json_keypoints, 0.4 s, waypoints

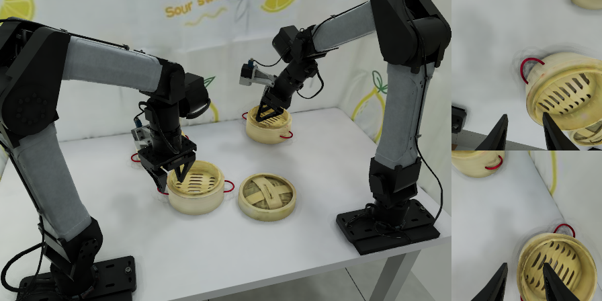R 362 -151 89, 24 47 -85, 88 -47 0, 46. L 159 120 79, -2 2 -100, 47 -88 -2, 47. Camera -422 148 595, 77 -20 -60, -25 -97 0
{"right": {"points": [333.2, -207.8, 191.2, 333.3, -136.1, 89.5, 391.6, -166.9, 89.2]}, "left": {"points": [161.6, 117.7, 198.6, 174.7, 90.4, 77.8, 143.3, 149.0, 79.4]}}

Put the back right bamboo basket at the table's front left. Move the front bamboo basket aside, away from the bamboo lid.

{"right": {"points": [321.4, -210.8, 171.0, 322.4, -143.1, 66.5, 379.6, -176.5, 66.4]}, "left": {"points": [165.7, 113.0, 180.5, 180.1, 83.1, 60.6, 149.6, 141.3, 60.4]}}
